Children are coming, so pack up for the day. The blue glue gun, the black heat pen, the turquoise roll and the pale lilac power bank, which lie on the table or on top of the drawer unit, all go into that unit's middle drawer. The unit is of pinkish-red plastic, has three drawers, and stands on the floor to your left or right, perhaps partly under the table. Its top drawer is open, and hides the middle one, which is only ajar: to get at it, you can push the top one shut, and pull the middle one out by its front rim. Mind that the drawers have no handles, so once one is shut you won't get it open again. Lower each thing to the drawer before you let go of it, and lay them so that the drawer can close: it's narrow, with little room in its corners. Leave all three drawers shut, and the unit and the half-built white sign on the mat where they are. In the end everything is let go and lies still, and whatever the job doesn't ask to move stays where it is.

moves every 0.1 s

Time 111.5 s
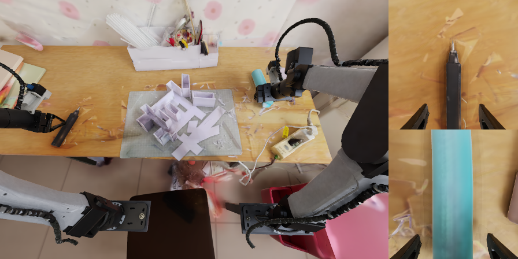C566 R575641351497591540599499510082 L374629318514591539596497474063

R499511494
R499510494
R499506496
R500502498
hold
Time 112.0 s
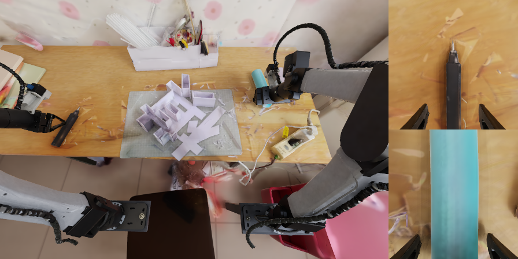C566 R575643350496592538600500510082 L374629318514591539596497474063

R500500500501499500460
R500500500500499500460
R500499500500499500460
R500499500500499500460
R500499500500499500461
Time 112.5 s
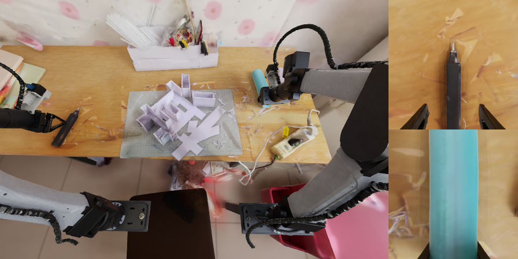C566 R575644350496592539600500510039 L374629318514591539596497474063

R500499500500500500462
R500499500500500500462
R500499501500500500462
R500483500
R500468500
R500446500
R500427502
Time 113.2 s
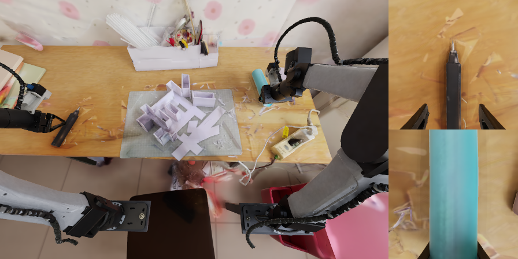C566 R575639349496594535600501510039 L374629318514591539596497474063

R500435504504500499490
R500454502504500499490
R500479496
R499491494
R500490498
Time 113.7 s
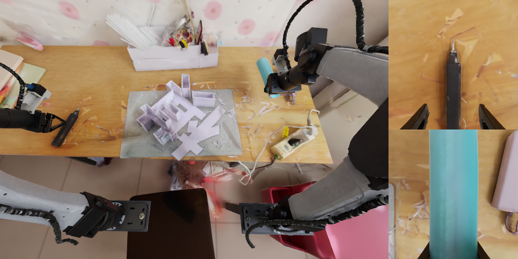C566 R575627349496593536600500510039 L374629318514591539596497474063

R500489501
R500488503503500500490
R501488504504500500490
R500489504504500500490
R500491504503500500490
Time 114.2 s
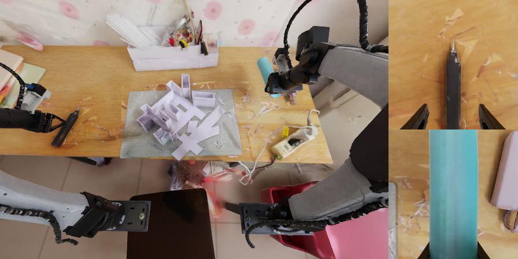C566 R575626349496593537600500510039 L374629318514591539596497474063

R500495504
R500498503
hold
hold
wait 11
R513495494501499498490
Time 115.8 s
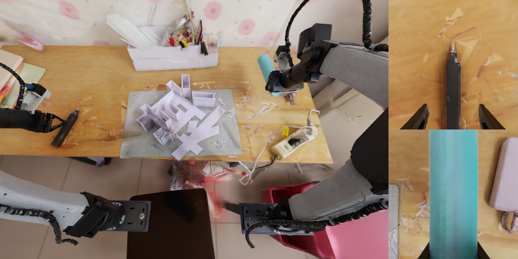C566 R575624350496592538599500510039 L374629318514591539596497474063

R525489488502499497490
R534484482502499496490
R532484480502500496490
R529484475501499496490
R527488470499497496490
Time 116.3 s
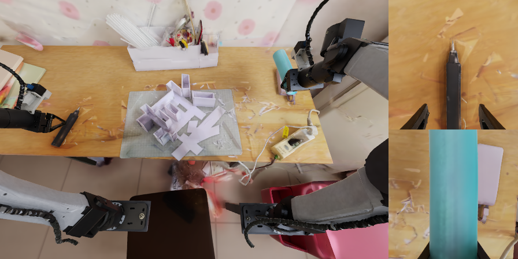C566 R587617347501590544600495509039 L374629318514591539596497474063

R529489466498497496490
R525492470498497497490
R523491468498497496490
R521492466498497496490
R523490461498497496490
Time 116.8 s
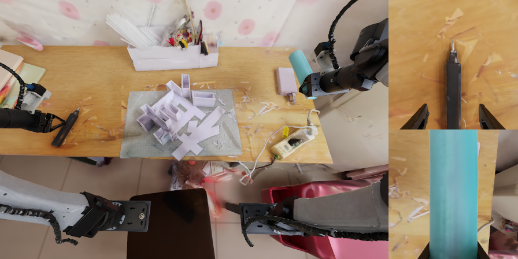C566 R598611338505589545599489509039 L374629318514591539596497474063

R519492467498497497490
R519492466498497496490
R517494463497497496490
R518494458497497496490
R515495464497497497490
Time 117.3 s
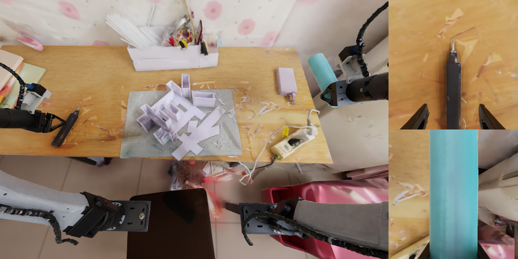C566 R609605326512588546598482509039 L374629318514591539596497474063

R513495463497497496490
R511496461497496496490
R512495455497497496490
R509496462497497497490
R507496462497497496490
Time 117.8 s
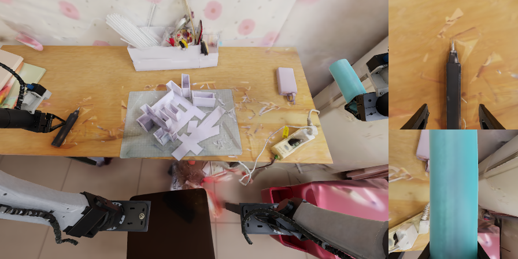C566 R617599313519586547596474508039 L374629318514591539596497474063

R504499460497496496490
R505499454496497496490
R504499461496497497490
R501499462496497496490
R497502460496496496490
